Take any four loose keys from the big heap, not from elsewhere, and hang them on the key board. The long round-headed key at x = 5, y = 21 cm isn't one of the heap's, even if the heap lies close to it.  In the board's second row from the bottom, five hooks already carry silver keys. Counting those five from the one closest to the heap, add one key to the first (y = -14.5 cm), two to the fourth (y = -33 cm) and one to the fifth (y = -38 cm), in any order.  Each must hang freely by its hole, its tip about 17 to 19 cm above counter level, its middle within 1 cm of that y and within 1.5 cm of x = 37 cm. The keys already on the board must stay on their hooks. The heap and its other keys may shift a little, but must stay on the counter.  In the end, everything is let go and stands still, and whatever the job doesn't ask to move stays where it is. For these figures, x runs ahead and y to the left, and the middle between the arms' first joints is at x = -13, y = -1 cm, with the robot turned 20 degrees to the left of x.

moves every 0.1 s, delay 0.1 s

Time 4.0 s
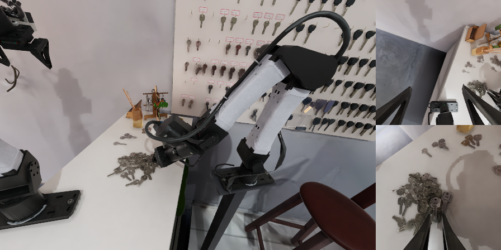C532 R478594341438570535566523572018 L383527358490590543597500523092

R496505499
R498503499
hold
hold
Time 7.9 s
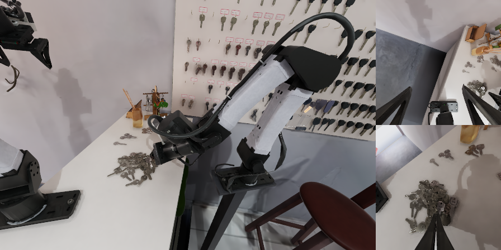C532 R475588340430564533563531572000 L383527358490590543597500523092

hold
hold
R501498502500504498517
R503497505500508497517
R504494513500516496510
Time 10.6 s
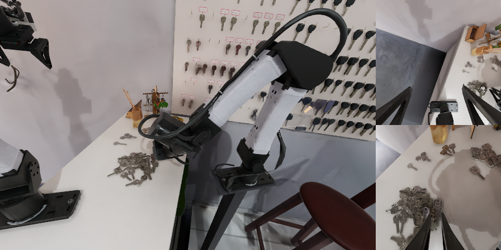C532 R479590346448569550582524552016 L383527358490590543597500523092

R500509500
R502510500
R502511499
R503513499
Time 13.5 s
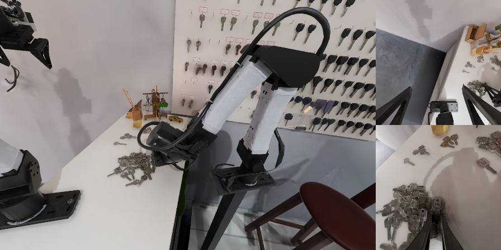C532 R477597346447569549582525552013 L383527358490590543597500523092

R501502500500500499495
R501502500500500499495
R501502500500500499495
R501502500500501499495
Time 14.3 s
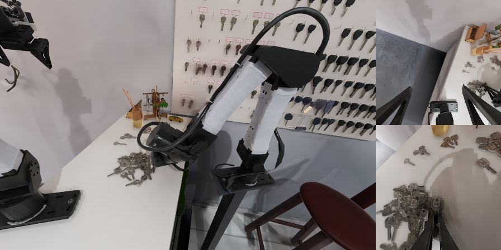C532 R477597346447569550582525552007 L383527358490590543597500523092

R490466499498500512500
R489468499498500512500
R491474500498500510500
R493483500499500507500
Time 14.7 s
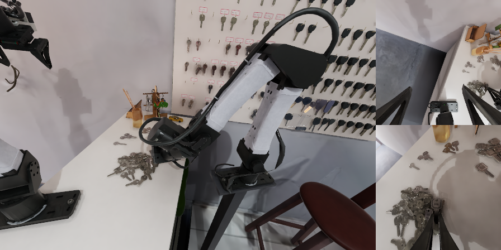C532 R477593346444567549581529552007 L383527358490590543597500523092

R494485500499500506500
R494485500499500506500
R494485500499500506500
R495487500499500505500
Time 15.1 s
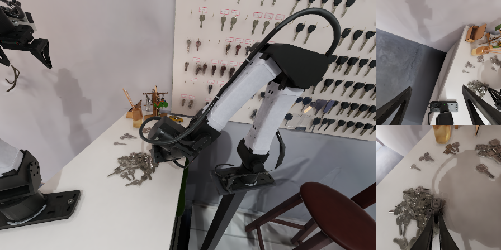C532 R476592345443566549580530552007 L383527358490590543597500523092

R496491500499500504500
R497495500
R498498500
hold
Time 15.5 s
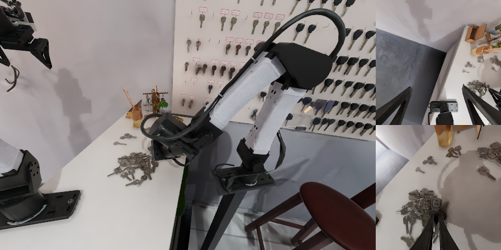C532 R475589345441564548579533552007 L383527358490590543597500523092

hold
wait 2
R501493504501502499500
R501486507502504499500
R503466518504508499500
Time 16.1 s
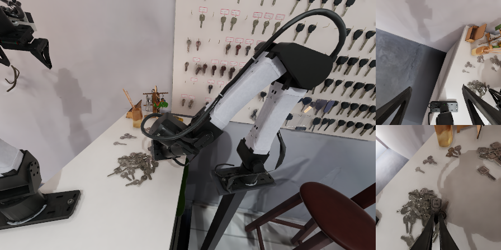C532 R476589345442566548579532552007 L383527358490590543597500523092

R501446528506513500500
R505429542508518501500
R510422549510520501500
R519423555511522500500
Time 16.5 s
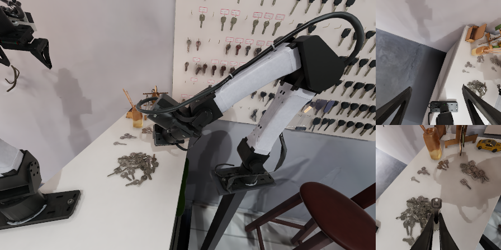C532 R480576353453568557587524544007 L383527358490590543597500523092

R524426557512522499500
R530432560512522498500
R535436562512521496500
R542442563511521494500
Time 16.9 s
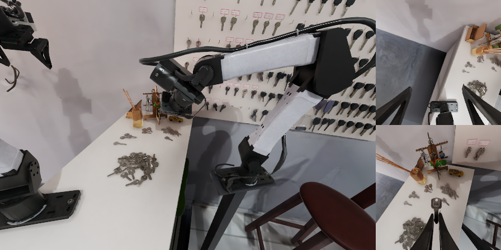C532 R488554371470564571595518524007 L383527358490590543597500523092

R545446564511520492500
R550454564509519491500
R553461564508517489500
R556473562506514489500
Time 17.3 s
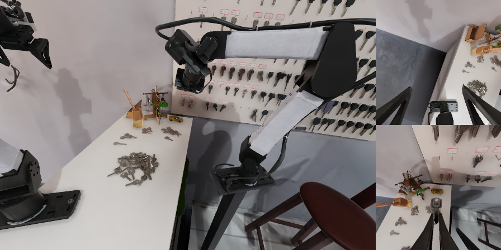C532 R503539392492559580599513501007 L383527358490590543597500523092

R556483561505510489500
R549496553502504490500
R542507545499499491500
R532520531496496491500
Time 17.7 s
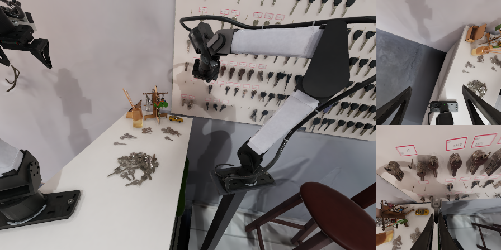C532 R522532413508552585598510485007 L383527358490590543597500523092

R524528523495494492500
R513526513495493494500
R507522508495494495500
R501515503496495496500
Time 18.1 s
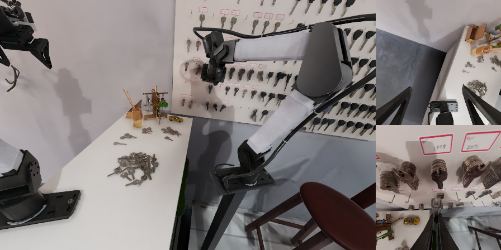C532 R531537421509553585599505486007 L383527358490590543597500523092

R500510501497497497500
R500509500497498498500
R501509500497499498500
R501509500497499498500
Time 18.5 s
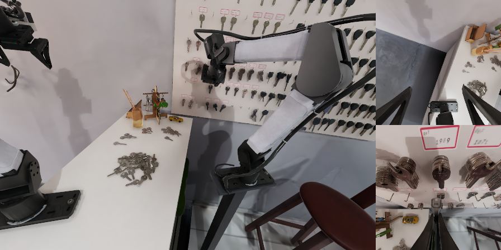C532 R530538422508553584599504488007 L383527358490590543597500523092

R501509500497499498500
R501508500498499498500
R500507500
R500505501
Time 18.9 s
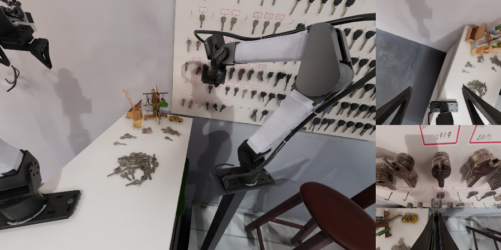C532 R531539422507554584599503489007 L383527358490590543597500523092

R500502501
R500502501
R499502501
R499501501
hold
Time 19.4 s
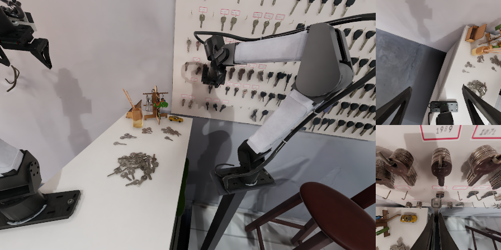C532 R531540422508555583599502489007 L383527358490590543597500523092

hold
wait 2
R502501502
R505502503
R507505503
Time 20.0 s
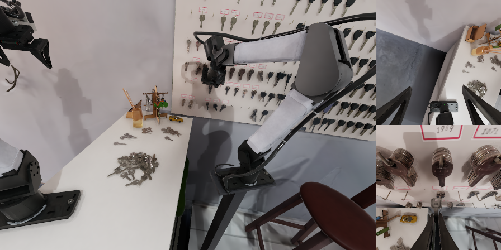C532 R531540422508554584599503489007 L383527358490590543597500523092

R505505502
R502505501
R501504500
R501504499
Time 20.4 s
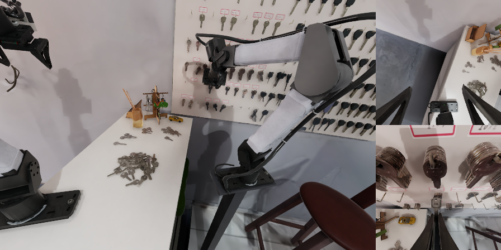C532 R532541423508554584599503489007 L383527358490590543597500523092

R501503499
hold
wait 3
R501501499
hold
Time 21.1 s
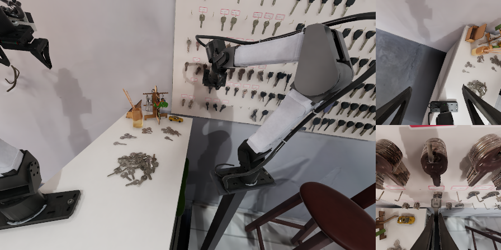C532 R533542423508555583599502489007 L383527358490590543597500523092

hold
hold
R500498499
R500498499
hold
hold
hold
hold
R500498500
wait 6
R500501500
R500503500
R500505500
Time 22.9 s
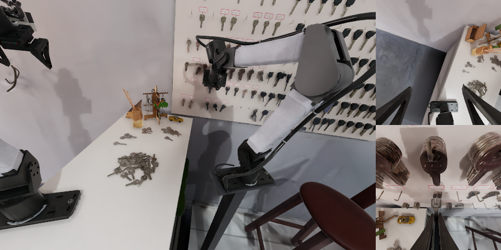C532 R533543423508555583599503489007 L383527358490590543597500523092

R500507500
R500507501
R501508501
R501507501
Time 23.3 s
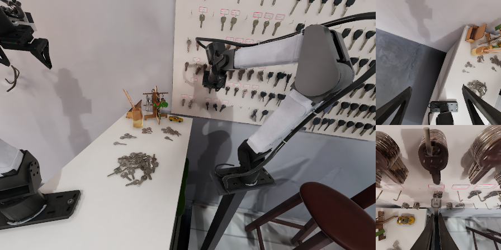C532 R533544423507554584599503489007 L383527358490590543597500523092

R501506500
R500504501
R500503501
R500503501
R500503501
R500503501
R500503501
R500503501
R500503501
R500503500
R500503500
R500503500
R500503500
R500502500
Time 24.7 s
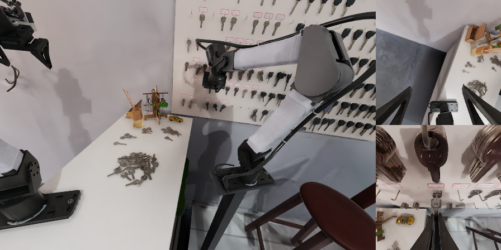C532 R533545423508554584599503489007 L383527358490590543597500523092

hold
hold
hold
R500500500500500500516
R500500500500500500516
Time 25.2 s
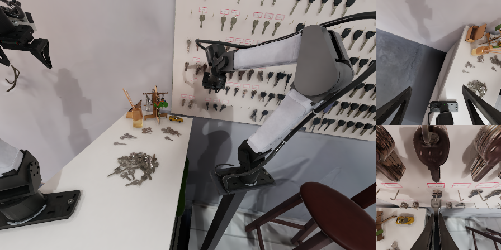C532 R533545423508555583599503489010 L383527358490590543597500523092

R500500500500500500509
hold
hold
hold
